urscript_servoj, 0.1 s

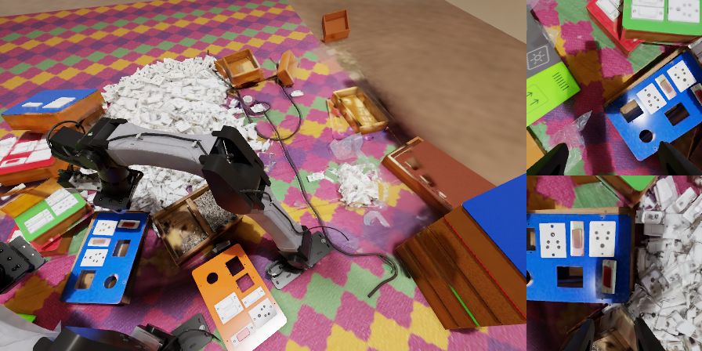R joints 43 119 115 -67 -5 -13, 337 138 156, 17 29 -94, 83 -56 -2, 39. L joints 33 72 76 -69 6 12, 242 338 216, 38 15 -91, 34 -94 -1, 82. Camera -108 3 707, 47 -32 -82, -55 -83 0
servoj([0.7429, 2.0693, 2.0034, -1.1710, -0.0884, -0.2245]) # right
rq_move(148) # right
servoj([0.5741, 1.2608, 1.3227, -1.2078, 0.1008, 0.2111]) # left
rq_move(27) # left

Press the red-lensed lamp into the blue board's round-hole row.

halt
